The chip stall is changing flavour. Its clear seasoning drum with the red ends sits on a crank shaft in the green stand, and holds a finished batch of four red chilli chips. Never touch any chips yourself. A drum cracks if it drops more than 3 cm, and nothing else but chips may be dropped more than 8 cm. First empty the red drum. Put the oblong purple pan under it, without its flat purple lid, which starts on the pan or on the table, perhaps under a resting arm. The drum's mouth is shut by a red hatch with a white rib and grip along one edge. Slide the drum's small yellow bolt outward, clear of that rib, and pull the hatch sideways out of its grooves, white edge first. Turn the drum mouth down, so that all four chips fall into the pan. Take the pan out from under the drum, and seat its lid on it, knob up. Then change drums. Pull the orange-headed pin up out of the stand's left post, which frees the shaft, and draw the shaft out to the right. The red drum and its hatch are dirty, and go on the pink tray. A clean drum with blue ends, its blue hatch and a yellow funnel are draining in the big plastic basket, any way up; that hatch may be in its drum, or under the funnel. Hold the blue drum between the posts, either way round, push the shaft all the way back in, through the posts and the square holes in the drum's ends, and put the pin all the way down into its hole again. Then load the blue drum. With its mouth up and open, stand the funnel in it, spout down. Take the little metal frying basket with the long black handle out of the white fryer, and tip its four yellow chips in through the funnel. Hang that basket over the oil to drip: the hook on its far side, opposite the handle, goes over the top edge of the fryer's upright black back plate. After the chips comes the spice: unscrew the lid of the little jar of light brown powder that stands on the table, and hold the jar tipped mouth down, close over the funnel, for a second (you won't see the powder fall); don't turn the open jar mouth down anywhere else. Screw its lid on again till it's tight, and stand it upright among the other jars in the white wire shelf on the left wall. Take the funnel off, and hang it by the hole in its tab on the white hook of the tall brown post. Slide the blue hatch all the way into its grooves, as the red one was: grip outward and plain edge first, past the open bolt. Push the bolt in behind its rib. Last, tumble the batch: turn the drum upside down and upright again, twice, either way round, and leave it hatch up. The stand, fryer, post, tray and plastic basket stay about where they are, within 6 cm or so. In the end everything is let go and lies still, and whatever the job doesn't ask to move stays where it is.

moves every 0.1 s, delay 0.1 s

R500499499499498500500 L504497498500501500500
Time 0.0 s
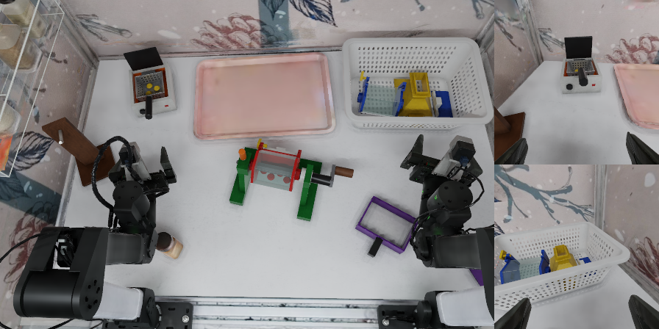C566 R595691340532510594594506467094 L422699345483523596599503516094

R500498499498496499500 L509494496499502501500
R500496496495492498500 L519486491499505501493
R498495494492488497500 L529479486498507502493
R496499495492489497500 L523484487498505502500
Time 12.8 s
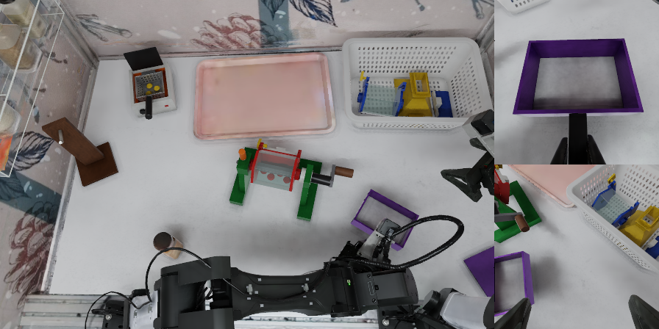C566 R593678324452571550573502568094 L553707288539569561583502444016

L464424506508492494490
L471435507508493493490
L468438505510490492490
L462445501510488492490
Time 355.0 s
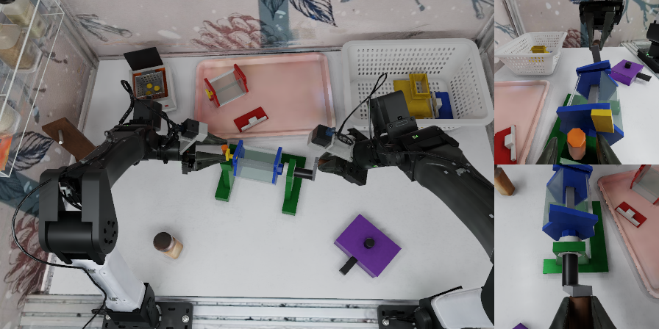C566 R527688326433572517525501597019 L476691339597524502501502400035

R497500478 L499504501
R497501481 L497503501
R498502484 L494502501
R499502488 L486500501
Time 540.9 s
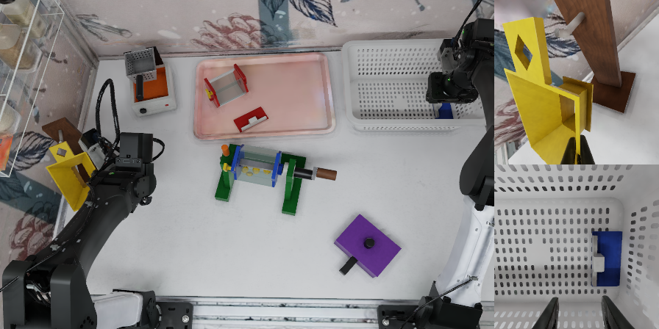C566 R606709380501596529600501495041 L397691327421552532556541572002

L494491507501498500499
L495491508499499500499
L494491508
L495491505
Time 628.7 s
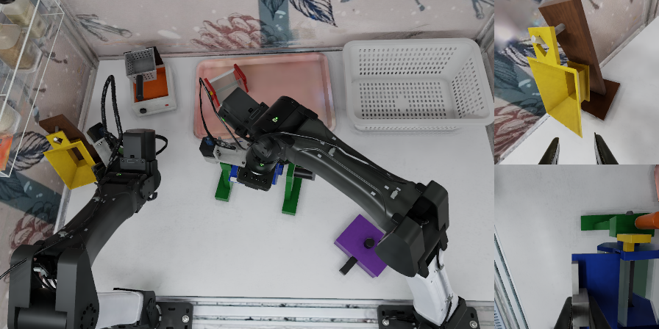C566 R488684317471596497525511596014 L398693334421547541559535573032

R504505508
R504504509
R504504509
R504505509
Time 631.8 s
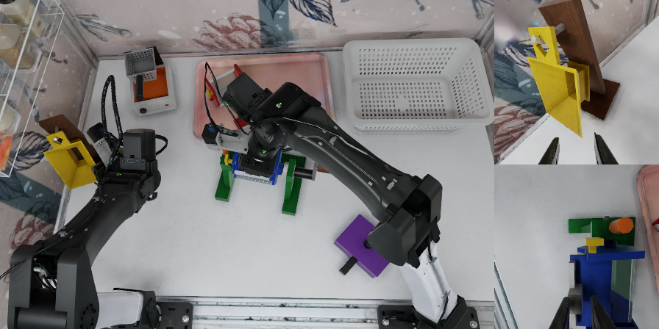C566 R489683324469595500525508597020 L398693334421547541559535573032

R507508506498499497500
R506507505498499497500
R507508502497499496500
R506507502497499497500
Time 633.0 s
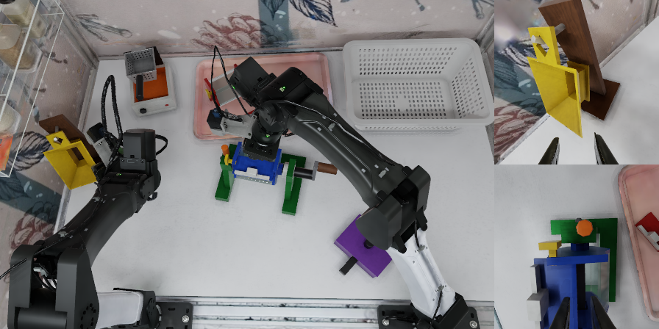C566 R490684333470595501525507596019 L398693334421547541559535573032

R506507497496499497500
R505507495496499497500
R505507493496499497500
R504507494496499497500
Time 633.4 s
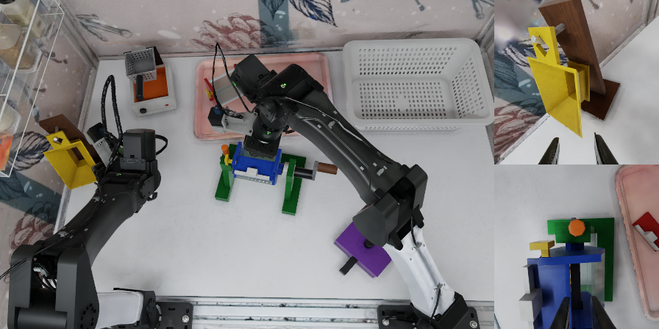C566 R491685335470595501525507596019 L398693334421547541559535573032

R504507494496499498500
R504507494497499498500
R504507494496499498500
R504506494496499498500
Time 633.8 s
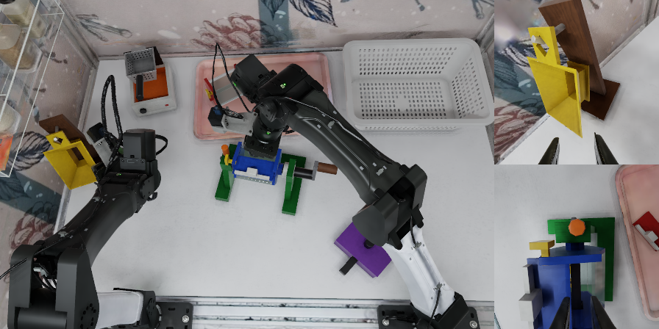C566 R491685335470596501525507596019 L398693334421547541559535573032

R504504494497499498500
R504504494497499498500
R504505494497499498500
R504504494497499498500
R504505494497499498500
R504504494497499498500
R504505494497499498500
R504504494497499498500
R504505494497499498500
R504504494497499498500
R504503494497499498500
R504501494498499499500
R503496493500499500504
R503491492501499501500
R503486489503500503507
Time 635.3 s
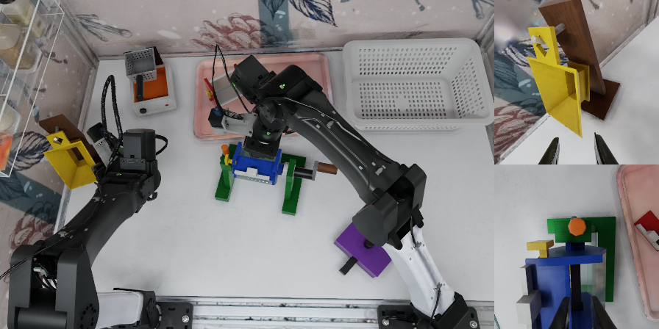C566 R491686335471596500525507596021 L398693334421547541559535573032

R502477488505500505505
R500476484505500506507
R496479481505500507505
R494487476503500507508
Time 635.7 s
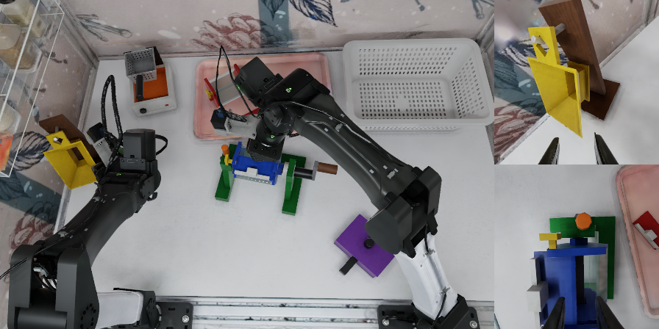C566 R492683332468595504525505597030 L398693334421547541559535573032

R494492475501501506506
R493491479501501507506
R493490482501501507500
R495490486501501506500
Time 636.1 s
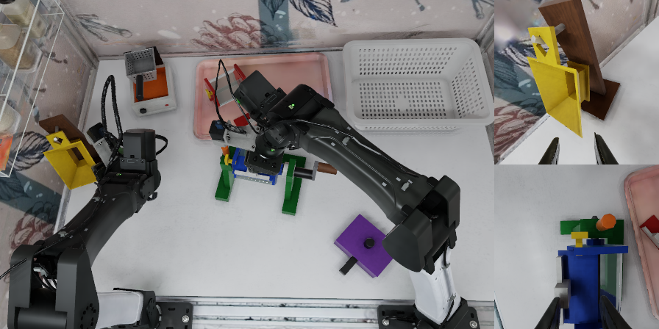C566 R491682326465593505524503597038 L398693334421547541559535573032

R496490488500501505500
R497492490500501504500
R499493490499501503500
R500495490
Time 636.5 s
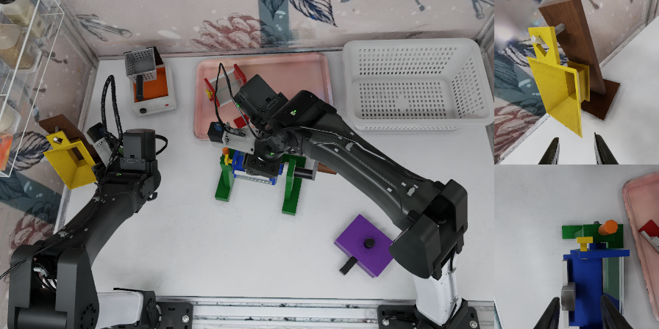C566 R489682325462592508525502597039 L398693334421547541559535573032

R501495490
R501499490
R501501490
R501503490
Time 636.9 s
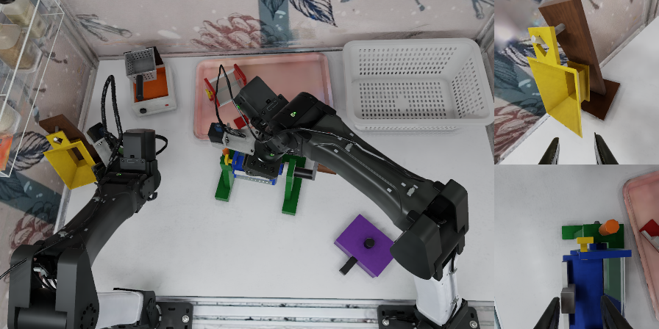C566 R489683325462592508526502597039 L398693334421547541559535573032

R500503490
R500500491
R499499491
R499499491
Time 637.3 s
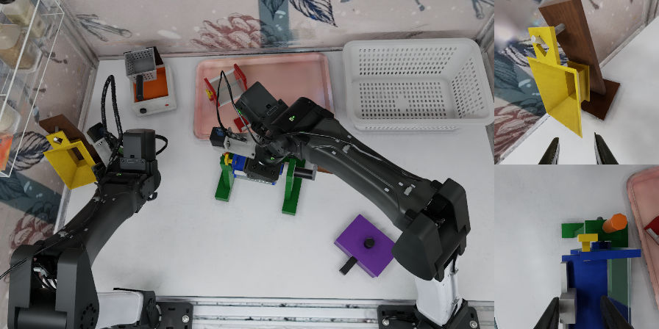C566 R490686325462592507526503597039 L398693334421547541559535573032

R500499491
R500498491
R500497491
R501497490
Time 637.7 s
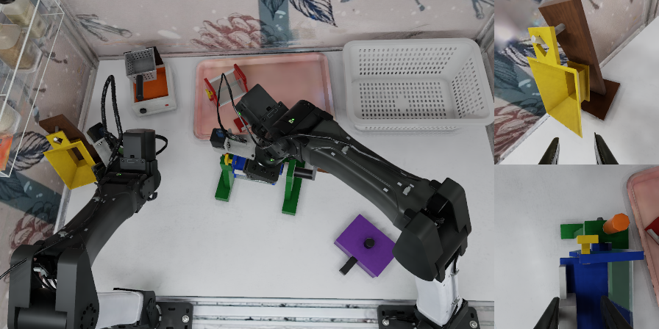C566 R489688325462592508526503597039 L398693334421547541559535573032

R501496490
R501497490
R501496490
R501497490
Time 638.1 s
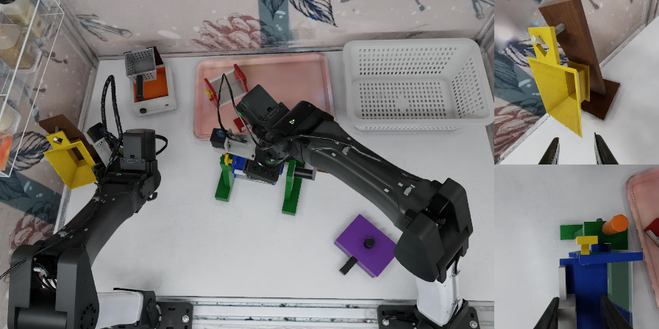C566 R489688325461592508526502597039 L398693334421547541559535573032

R501497489
R501497489
R501497489
R502496489
R502496489
R502497490
R501497492
R501497492
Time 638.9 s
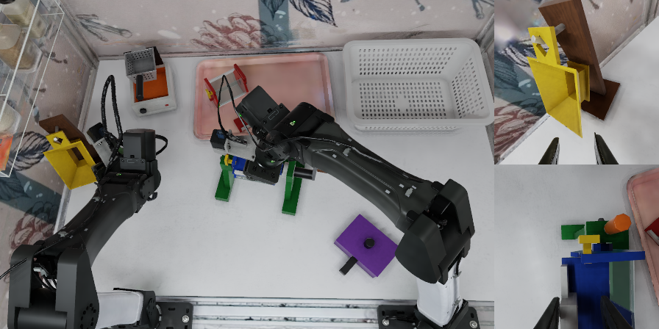C566 R489688325461592508526502597039 L398693334421547541559535573032

R501497492
R501497492
R501497492
R501497492
R501496492
R501497494
R501497496
R501499497
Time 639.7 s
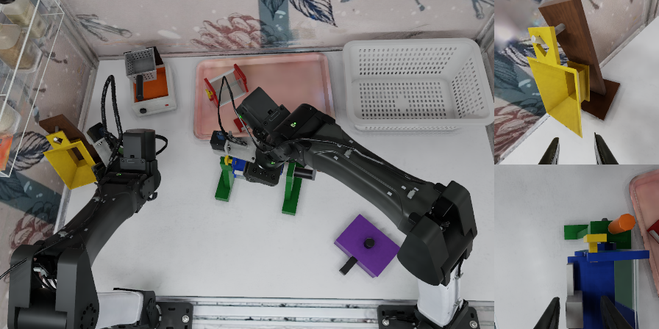C566 R489687323460591508525503597039 L398693334421547541559535573032

R502499497
R501499497
R501499497
R502499498
R502499498
R502499498
R502499498
R502499498
R502499498
R502499499
hold
R501501502500499499494
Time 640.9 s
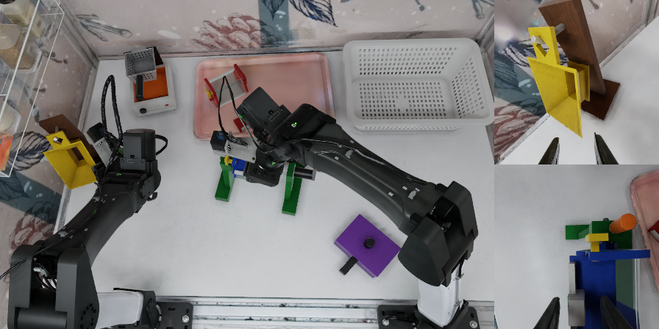C566 R489687323460591507525504597039 L398693334421547541559535573032

R501501504501499499494
R501501507501499499491
R501501510501500500494
R500501512502499500495
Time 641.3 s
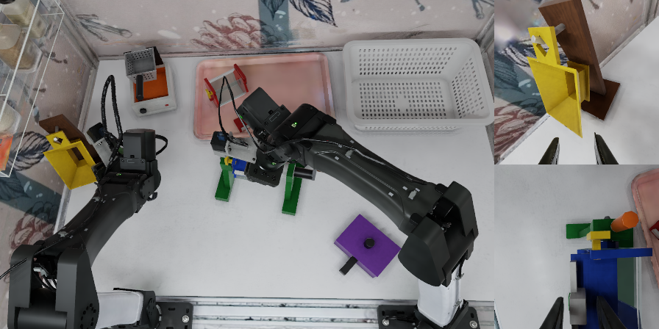C566 R489687323460592507525504597030 L398693334421547541559535573032

R500501514
R500501516
R500502516
R499505516
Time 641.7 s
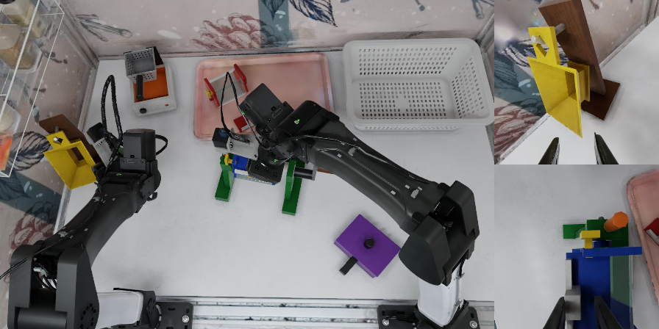C566 R490685325460591508525503597027 L398693334421547541559535573032

R499508515
R499511515
R500511515
R500510514
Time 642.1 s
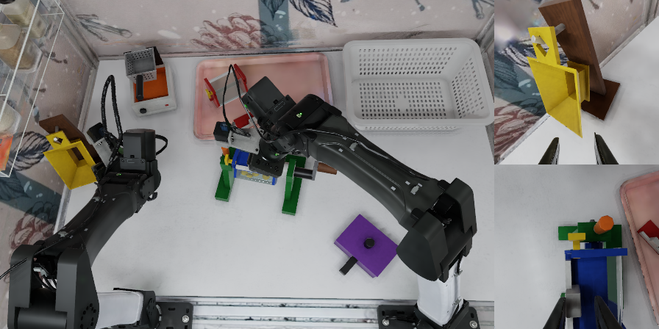C566 R490684327459591509525502597027 L398693334421547541559535573032

R500510514
R500510512
R499510510
R499510509
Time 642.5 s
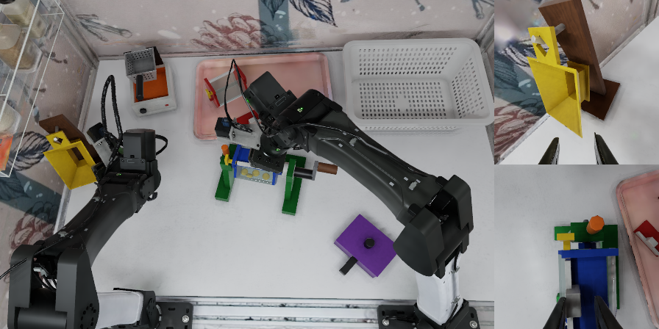C566 R491685329459591509525502597027 L398693334421547541559535573032

R498510508
R498510508
R498510507
R498510508
R498510508
R498510508
R499510507
R498510507
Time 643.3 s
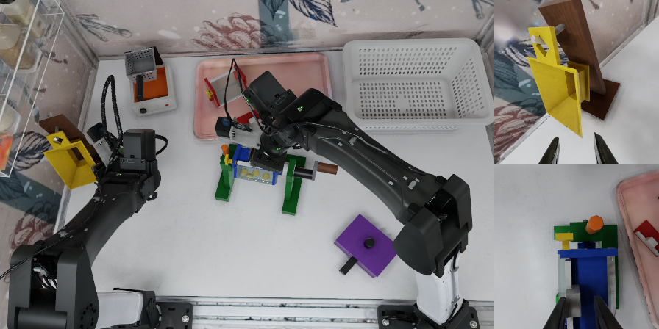C566 R491685330459591508525502597027 L398693334421547541559535573032

R499509506
R499506505
R499505505
R499505505
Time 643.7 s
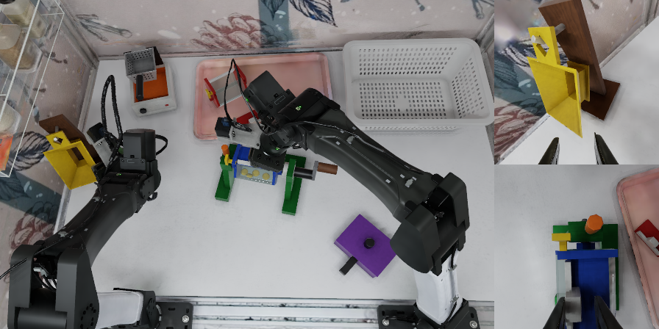C566 R491686330460591508525503597027 L398693334421547541559535573032

R499505505
R499505505
R499505505
R499505505
R499503503
R500501501
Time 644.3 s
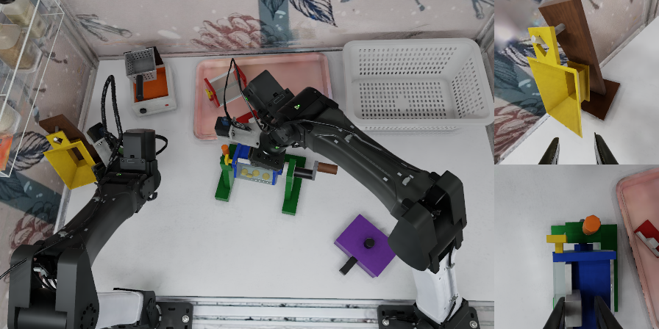C566 R491687331460591507524503597027 L398693334421547541559535573032

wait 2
R501498501
R502496501
R506489500500501499509
R508482500500501499509
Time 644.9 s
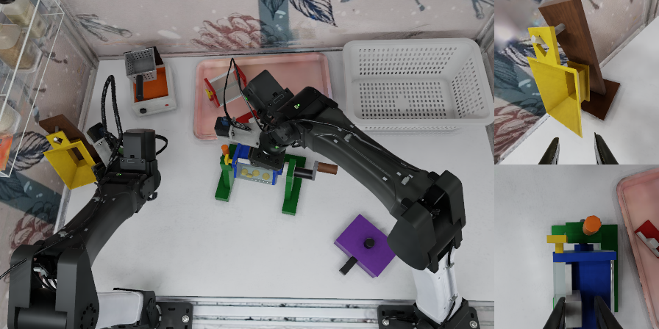C566 R491686331460591507524503597028 L398693334421547541559535573032

R505475497499501503510
R500471492498500506505
R495474488497500508500
R490472486496500510500
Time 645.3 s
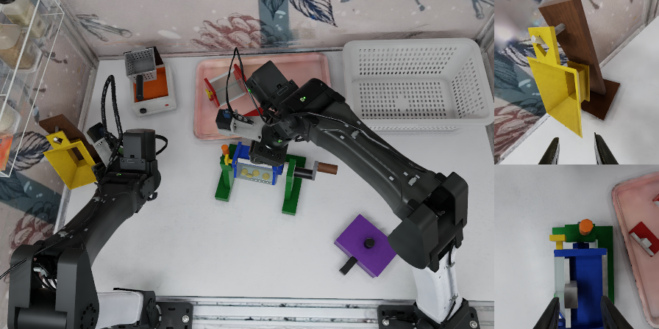C566 R491681332458590507524504597039 L398693334421547541559535573032

R492475488498501509500
R495477491499501507500
R498480494500501505500
R498482495501501504500
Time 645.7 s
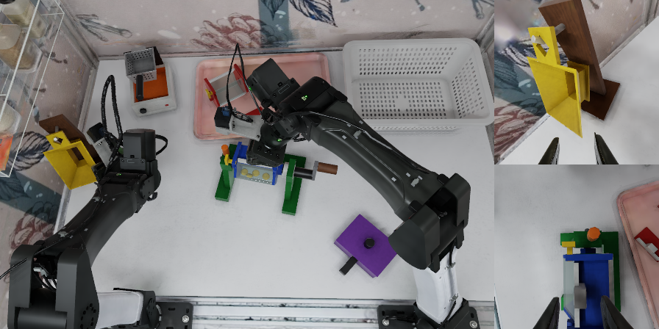C566 R490679330454588504524508597039 L398693334421547541559535573032

R499483496501501504500
R500484496501502503500
R500485496501502503500
R500484495501501503500
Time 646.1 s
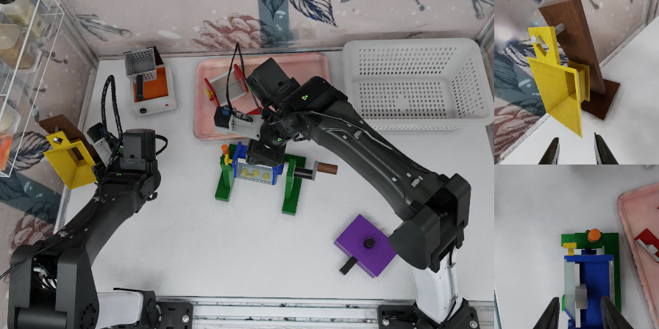C566 R489678330453588504524509597039 L398693334421547541559535573032

R500485496501501503500
R500485496501501503500
R500484496501501503500
R500485496501501503500
R500485496501501503500
R500485495501501503500
R500485495501501503500
R500485496501501503500
R500485496501501503500
R500485496501501503500
R499485495502501503500
R500485495502501503500
R500486496501501503500
R500489496
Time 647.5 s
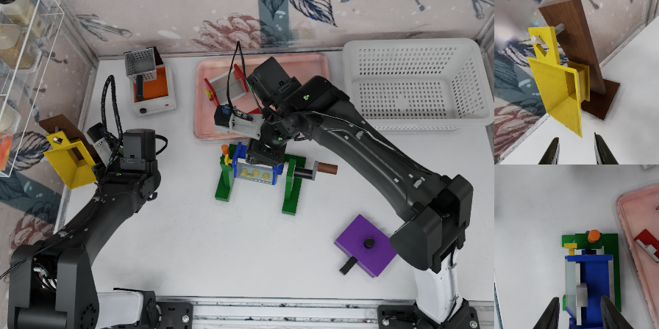C566 R490677330452588504524508597039 L398693334421547541559535573032

R499492497
R500492497
R500492497
R500492497
R500492497
R500492497
R500492497
R500494498
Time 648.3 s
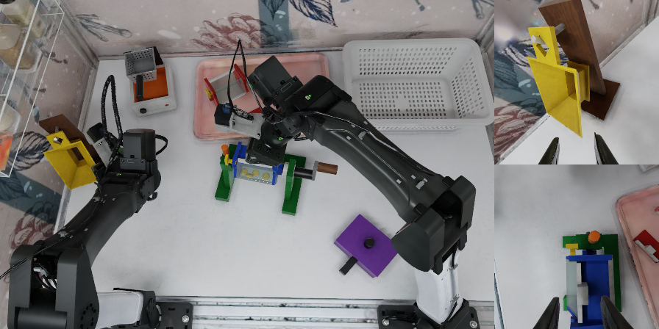C566 R489676329451587505525509596039 L398693334421547541559535573032

R497498499
R494504500
R486508501
R479511502
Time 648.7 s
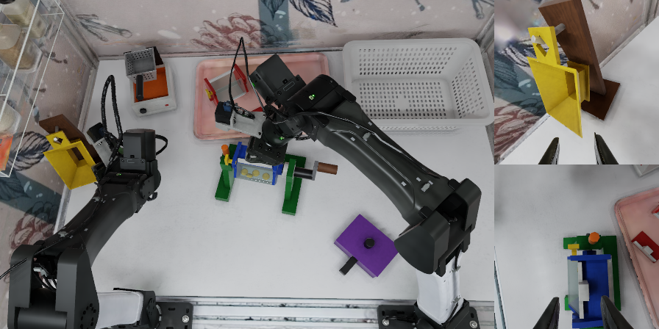C566 R489674329450586506525508596039 L398693334421547541559535573032

R472516504
R471524506
R478527508499500497500
R482526508500501497500
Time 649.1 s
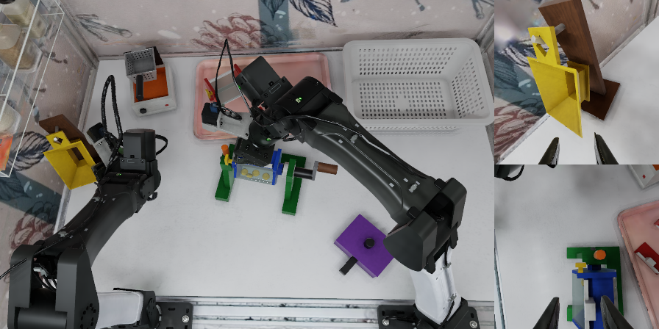C566 R482674329448585505524508597039 L398693334421547541559535573032

R485523508
R484520509
R486520509
R489522509501501497500
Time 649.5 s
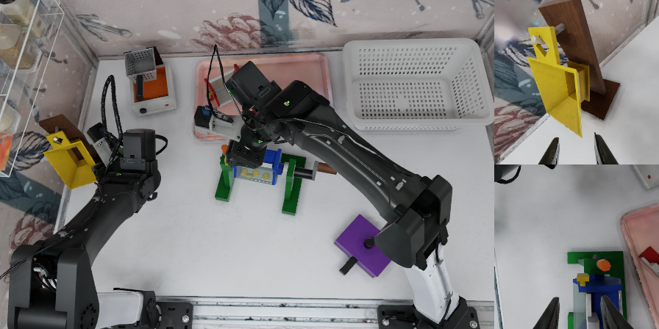C566 R479676329448585505524509597039 L398693334421547541559535573032

R491523508500501497500
R491523508501501497500
R491523507501500497500
R491523507501500497500
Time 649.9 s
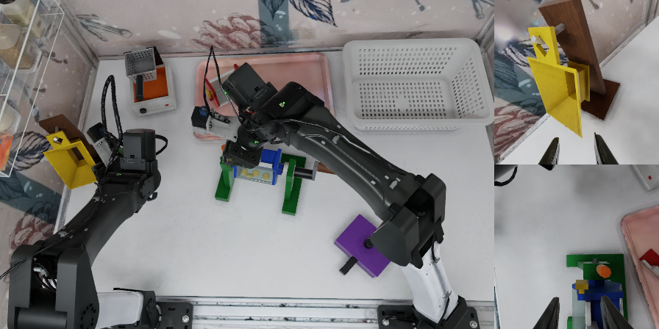C566 R477678330448585505524509597039 L398693334421547541559535573032

R492525506500500497500
R493525506500501496500
R494524506500501496500
R495523505500500496500
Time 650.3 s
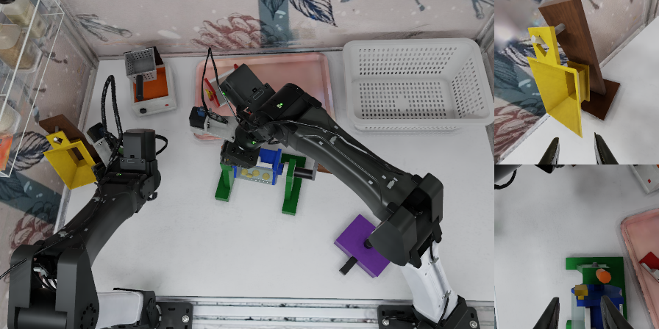C566 R476678330447585506524508597039 L398693334421547541559535573032

R496523505500500496500
R496522505500500496500
R496522505500500496500
R497522505500500496500
R497522505500500496500
R497522505500500496500
R497522505500500496500
R497523505499500496500
R497521504499500496500
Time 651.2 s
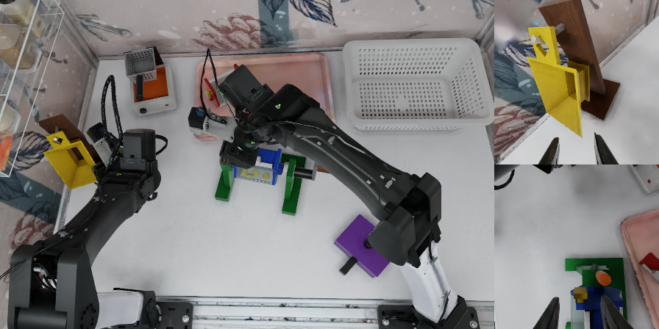C566 R475679331448585506524508597039 L398693334421547541559535573032

R499515502500500497500
R499506501
R499503501
R500503500
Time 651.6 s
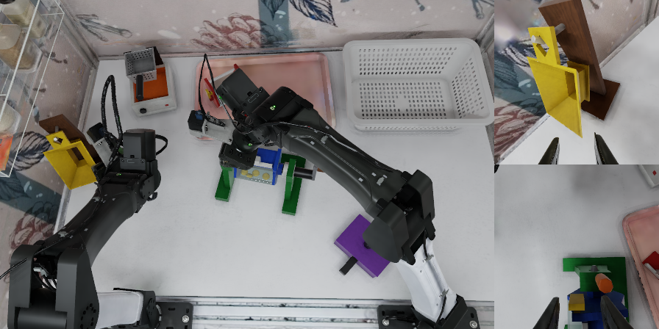C566 R475683331449586505524508597039 L398693334421547541559535573032

R500503500
R500503500
R501503500
R501503500
R500503500
R501503500
R501503500
R501503500
R501503500500500499495
R501503500500500499495
R500503500500500499490
R501503500500500499490
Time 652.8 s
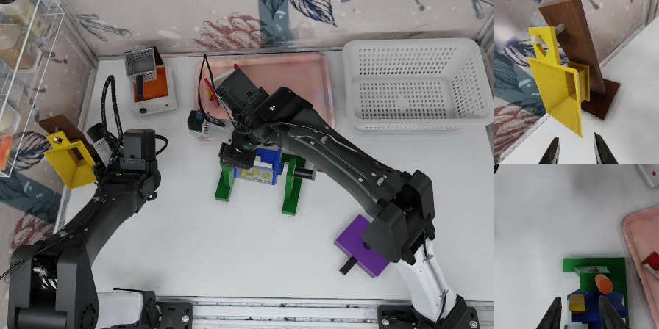C566 R475683331449586506524508597034 L398693334421547541559535573032

R501503500500500499490
R500503500500500499490
R500503500500500499490
R500503500500500499490
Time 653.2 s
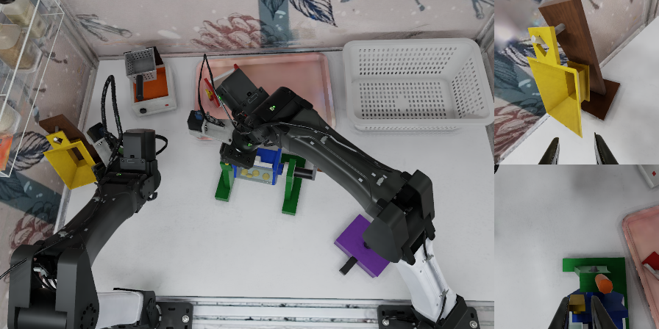C566 R475683331449586506524508597019 L398693334421547541559535573032

R501503501500500499492
R502503501500500499493
R502503501500500499495
R502503501500500499495
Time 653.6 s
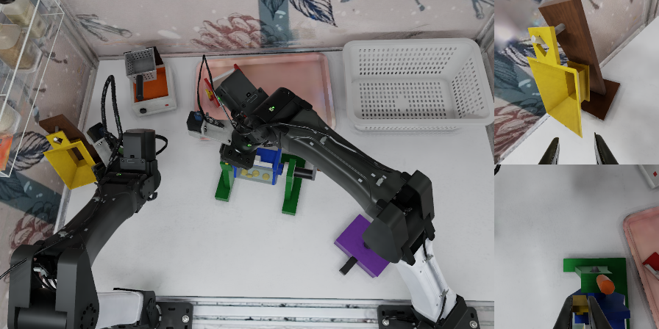C566 R474683331449586505524508597014 L398693334421547541559535573032

R502503501500500499505
R503503501
R506503500
R508503500
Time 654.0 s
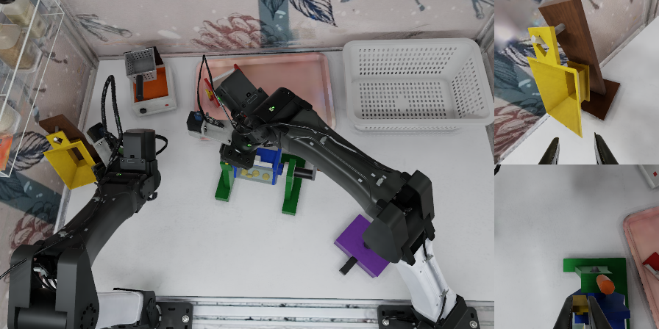C566 R474683331449586505524508597014 L398693334421547541559535573032

R510503499
R512503497
R513503497
R515503497499500497500
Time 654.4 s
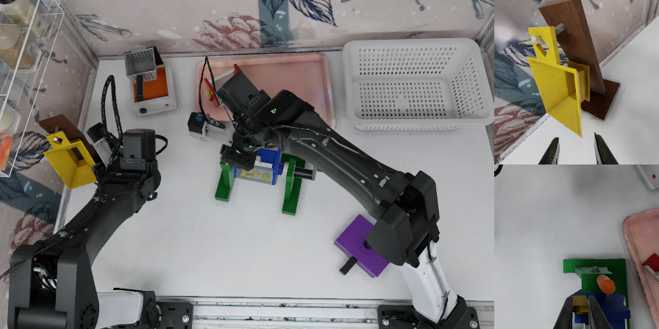C566 R475683331448585506524507597014 L398693334421547541559535573032

R513503498498500497500
R512503498498500497500
R512503498498500497500
R512503498498500497500
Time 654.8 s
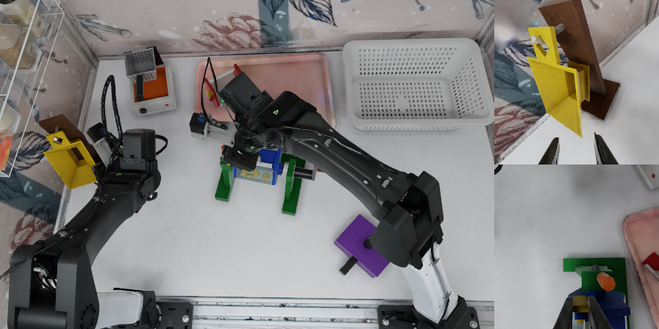C566 R475683330448585507524507597015 L398693334421547541559535573032

R512503498498500497500
R511503498498500497500
R511503498498500497500
R510503498498500497500
R510503498499500497500
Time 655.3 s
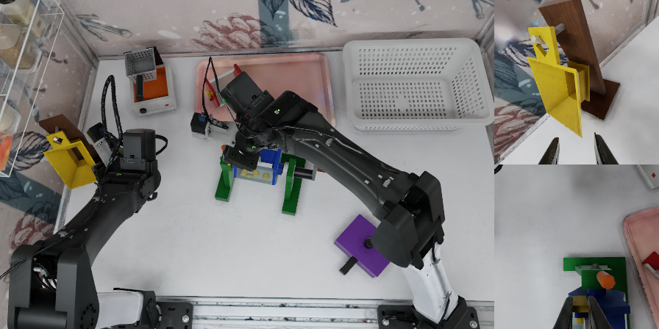C566 R476683330448585506524507597015 L398693334421547541559535573032

R510503498499500497500
R509503498499500497500
R509503499499500497500
R508503499499500497500
R508503499499500497500
R508503498499500497500
R508503499499500497500
R508503499499500497500
R508503499499500497500
R508503498499500497500
R508503498499500497500
R508503499499500497500
R508503499499500497526
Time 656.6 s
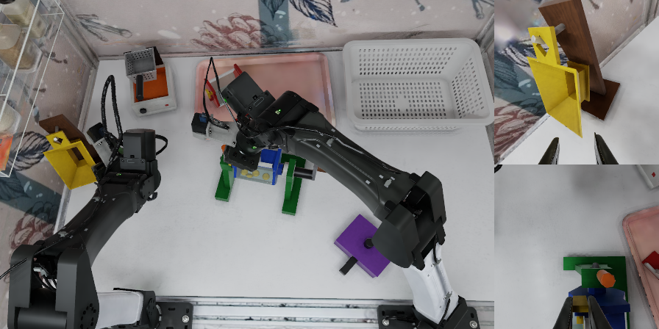C566 R476683330448585506524507597015 L398693334421547541559535573032

R508503499499500497526
R506501500499501498516
R500497500
R498496499
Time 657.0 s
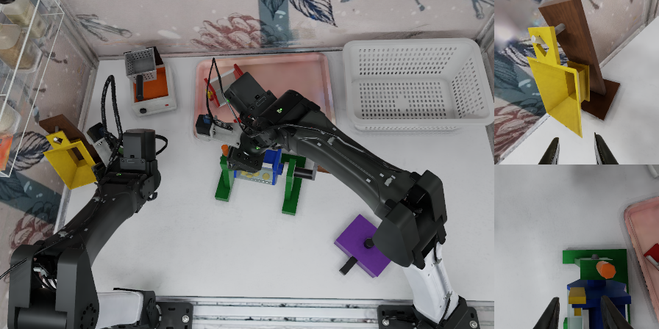C566 R479685330451587505524508597039 L398693334421547541559535573032

R498496499
R501492499
R503488499
R507481498
R511475498
R510474498
R505473499502500503500
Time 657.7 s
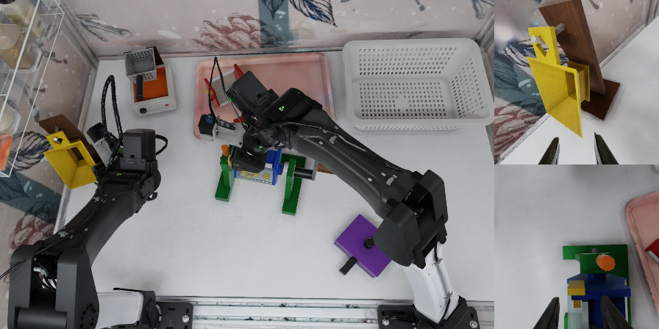C566 R481685330453588503525510596039 L398693334421547541559535573032

R499473499503499505500
R496474499504499505500
R496476500504499505500
R495476500504499506500
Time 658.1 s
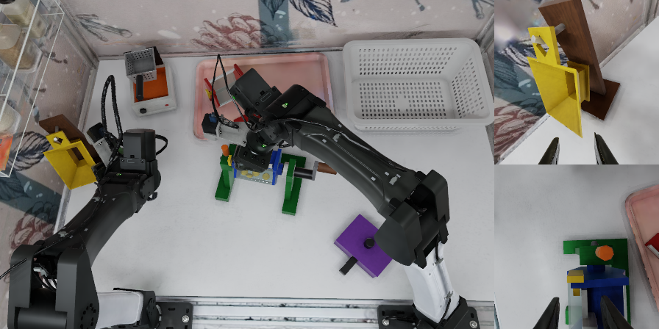C566 R483684329455589502525510596039 L398693334421547541559535573032

R495476501504499506500
R495476501504499506500
R495476501504499506500
R495476501504500506500
R494476501504500506500
R494476501504500506500
R494476501504500506500
R494476501504500506500
R494476501504500506500
R495479501504500505500
